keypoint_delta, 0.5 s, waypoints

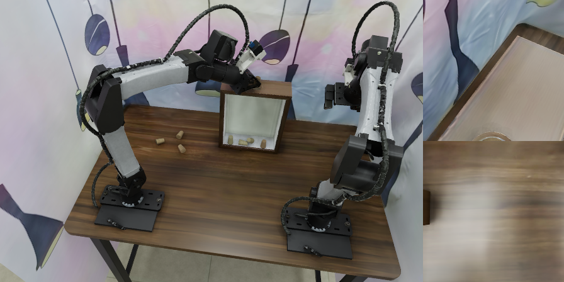R 386 588 679, 5 89 44, 99 1 -12, 91. L 138 569 773, 79 51 34, 40 0 -92, 18. Camera 860, 0 73 68, 100 0 0

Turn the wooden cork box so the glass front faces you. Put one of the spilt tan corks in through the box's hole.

R500500500495500501504500500 L502503501491502516505502483
